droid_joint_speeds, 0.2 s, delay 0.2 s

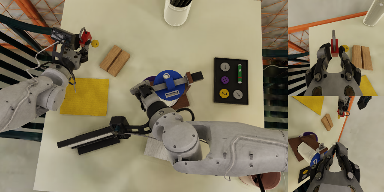R joints -2 -51 -17 -126 -83 -7 56, 407 9 212, 67 47 -57, 47 32 82, 0. L joints 23 -48 15 -75 1 17 22, 593 221 84, 89 -28 -36, -31 -95 -1, 24. Camera 215 -20 915, 23 2 -97, 7 -100 0

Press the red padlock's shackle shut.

[0.00, 0.00, 0.00, 0.00, 0.00, 0.00, 0.00, 1.00, -0.12, 0.22, 0.18, -0.34, 0.33, -0.26, -0.01, 1.00]
